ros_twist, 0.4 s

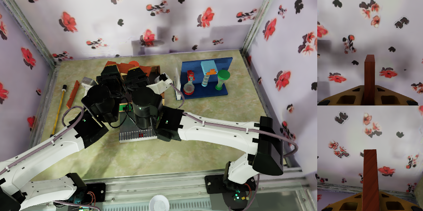R 303 36 375, 99 15 1, 3 -15 -99, 7. L 334 108 365, 100 -5 3, -3 16 99, 6. Camera -117 -19 841, 52 -2 -85, -7 -100 -2

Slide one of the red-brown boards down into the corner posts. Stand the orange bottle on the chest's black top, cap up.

right_twist: {linear: {x: 0.000, y: 0.001, z: 0.004}, angular: {x: 0.01, y: 0.00, z: -0.02}}
right_gripper: {position: 0.024}
left_twist: {linear: {x: 0.001, y: 0.001, z: 0.001}, angular: {x: 0.00, y: 0.00, z: 0.01}}
left_gripper: {position: 0.000}
